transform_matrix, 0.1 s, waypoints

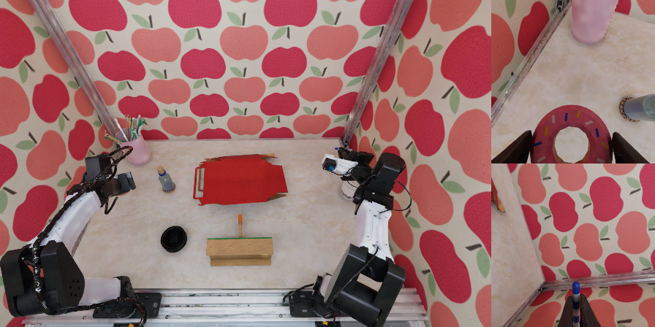R 390 -391 293, 95 24 -17, 23 -25 94, 6. L 363 389 162, 63 24 -74, 37 -93 2, 73. Camera -139 -82 861, 65 1 -76, -1 -100 -2
right matrix: -0.188 0.230 0.955 0.390 0.937 -0.250 0.245 -0.391 0.295 0.941 -0.168 0.293; gripper: 0.006
left matrix: 0.677 0.374 0.633 0.363 0.286 -0.927 0.242 0.389 0.678 0.018 -0.735 0.162; gripper: 0.073

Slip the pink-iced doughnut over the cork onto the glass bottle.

right matrix: -0.147 0.296 0.944 0.380 0.939 -0.258 0.227 -0.377 0.311 0.920 -0.240 0.314; gripper: 0.000
left matrix: 0.740 0.214 0.638 0.380 0.172 -0.977 0.128 0.356 0.651 0.015 -0.759 0.183; gripper: 0.068
